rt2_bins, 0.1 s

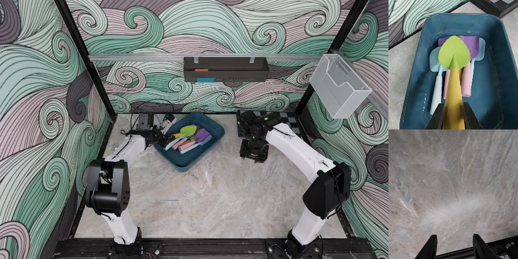R 304 -162 180, 8 -3 -100, -35 -94 0, 46. L 454 181 151, 54 -51 -67, -69 -73 0, 24. Camera -127 75 884, 65 -1 -76, -1 -100 0

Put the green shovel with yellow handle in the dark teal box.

0 128 128 128 128 128 128 129 128 128 128 128 127 128 255
